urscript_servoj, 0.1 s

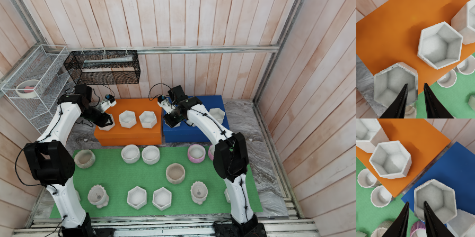R joints 29 123 117 -51 -9 -14, 466 -27 169, 39 39 -83, 70 -72 -1, 30. L joints 3 116 111 -65 18 36, 469 274 170, 34 -28 -90, -60 -80 2, 29. Camera -120 -64 885, 64 -1 -77, -3 -100 -1
servoj([0.5035, 2.1480, 2.0391, -0.8924, -0.1600, -0.2487]) # right
rq_move(171) # right
servoj([0.0446, 2.0195, 1.9286, -1.1280, 0.3061, 0.6231]) # left
rq_move(174) # left

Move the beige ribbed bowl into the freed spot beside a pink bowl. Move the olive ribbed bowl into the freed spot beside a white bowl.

servoj([0.5241, 1.9662, 1.8783, -0.8976, -0.1626, -0.2507]) # right
rq_move(170) # right
servoj([0.0945, 1.9205, 1.9003, -1.1971, 0.3298, 0.6780]) # left
rq_move(172) # left
